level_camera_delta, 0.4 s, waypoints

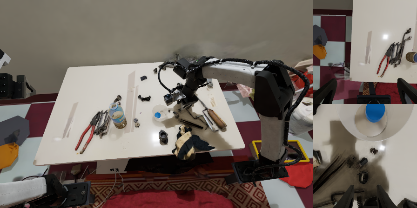R 122 638 420, -22 97 -10, -39 1 92, 34. L -442 385 299, -5 89 45, 99 0 12, 94. Camera 691, 0 83 56, 100 0 0

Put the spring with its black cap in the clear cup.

R502531499501506499501 L500500500
